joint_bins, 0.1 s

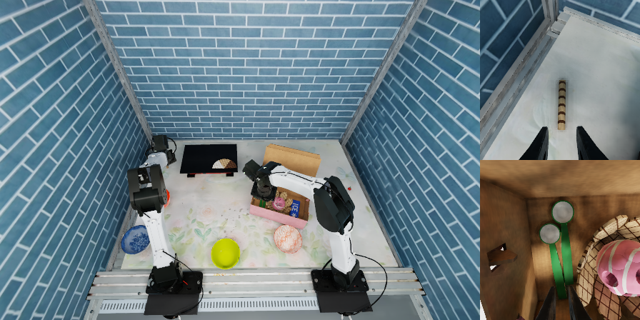R joints 42 119 94 -59 10 61, 328 -46 64, 17 -8 -98, -33 -94 2, 14. L joints 13 128 95 -18 -11 -13, 554 455 69, 57 32 -76, 49 -87 0, 29. Camera -135 77 889, 64 -2 -77, -1 -100 1

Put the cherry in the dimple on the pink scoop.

128 125 134 120 128 128 37 128 128 128 128 128 128 81
